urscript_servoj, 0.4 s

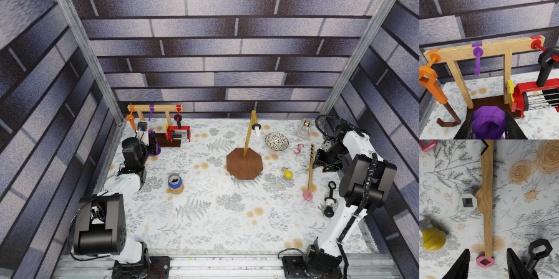R joints -22 117 96 -69 -7 -2, 371 -428 77, 5 12 -99, -34 -93 -13, 44. L joints 4 86 43 32 7 8, 462 313 209, 98 -6 -19, -8 -99 -12, 34. Camera -120 59 893, 63 0 -78, 0 -100 0
servoj([-0.3766, 2.0348, 1.6693, -1.1997, -0.1278, -0.0290]) # right
rq_move(136) # right
servoj([0.0655, 1.5063, 0.7571, 0.5617, 0.1246, 0.1358]) # left
rq_move(164) # left

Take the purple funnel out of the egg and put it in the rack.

rq_move(135) # right
servoj([0.0693, 1.6583, 0.8213, 0.8268, 0.0774, -0.0075]) # left
rq_move(255) # left
